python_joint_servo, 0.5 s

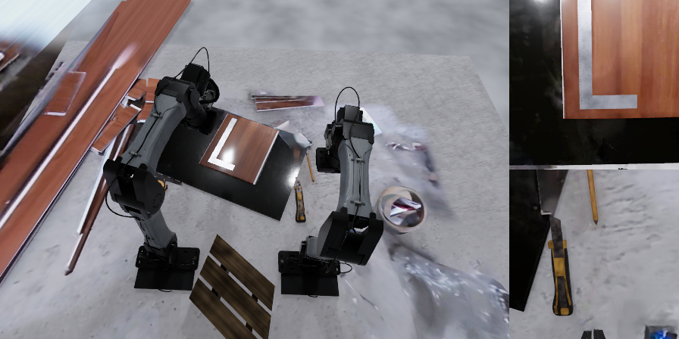R joints -10 79 78 -80 -2 -10, 252 -267 201, 16 0 -99, 1 -100 0, 3. L joints -16 100 105 -77 1 4, 367 121 236, 29 -11 -95, -34 -94 0, 33. Camera -168 -41 943, 48 0 -88, 3 -100 2
right.servo_j([-0.166, 1.378, 1.356, -1.389, -0.028, -0.172])
right.gripper.move(0.003)
left.servo_j([-0.276, 1.748, 1.833, -1.338, 0.023, 0.064])
left.gripper.move(0.033)

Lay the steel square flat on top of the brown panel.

right.gripper.move(0.004)
left.servo_j([-0.270, 1.741, 1.833, -1.338, 0.026, 0.069])
